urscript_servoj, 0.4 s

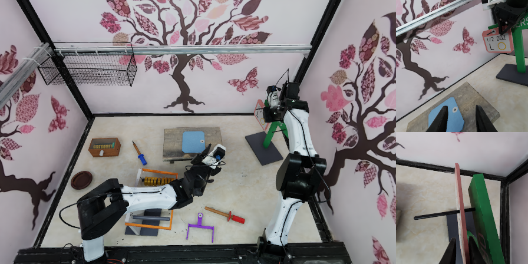R joints -12 115 116 -52 -10 -18, 522 -388 230, 64 5 -77, 14 -99 6, 16. L joints -64 111 67 40 -41 22, 337 -122 232, 92 -38 -3, -36 -83 -42, 34. Camera -124 -51 889, 64 -2 -77, -2 -100 0
servoj([-0.2021, 2.0158, 2.0181, -0.9026, -0.1802, -0.3173]) # right
rq_move(211) # right
servoj([-1.1113, 1.9321, 1.1777, 0.7020, -0.7069, 0.3868]) # left
rq_move(164) # left

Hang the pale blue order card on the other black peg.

servoj([-0.2098, 1.9387, 2.0338, -1.0186, -0.2397, -0.3686]) # right
rq_move(104) # right
servoj([-0.9727, 1.7808, 1.1951, 0.4905, -0.4835, 0.1033]) # left
rq_move(161) # left
